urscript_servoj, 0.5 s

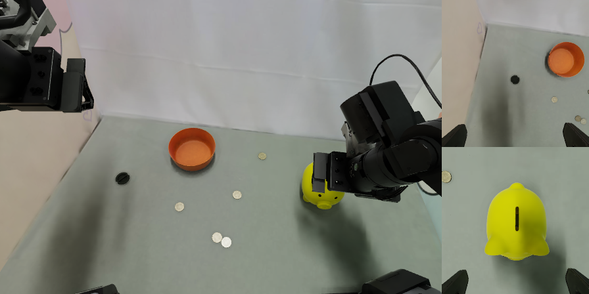R joints 16 61 49 -61 9 25, 213 -197 131, 32 -6 -95, -19 -98 0, 92. L joints 12 77 98 -85 5 12, 271 272 304, 44 0 -90, -3 -100 -1, 92. Camera 3 49 561, 57 -4 -82, -4 -100 1
servoj([0.2802, 1.0603, 0.8571, -1.0688, 0.1497, 0.4390]) # right
rq_move(0) # right
servoj([0.2075, 1.3468, 1.7093, -1.4857, 0.0905, 0.2126]) # left
rq_move(0) # left

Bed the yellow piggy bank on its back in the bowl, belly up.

servoj([0.2535, 1.1142, 0.7521, -0.9021, 0.1437, 0.4190]) # right
